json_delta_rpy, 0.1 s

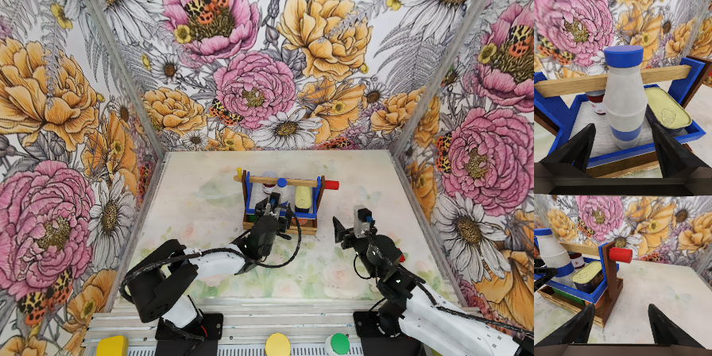R 272 -189 190, 96 23 -17, 23 -97 1, 72. L 334 28 182, 94 -30 -18, -30 -95 -1, 73. Camera -126 71 889, 63 -1 -78, -1 -100 0

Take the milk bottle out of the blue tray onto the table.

{"right": {"grip": 0.77}, "left": {"position": {"x": 2.5, "y": -1.2, "z": -1.2}, "rotation": {"roll": 0.2, "pitch": 0.2, "yaw": -0.3}, "grip": 0.77}}
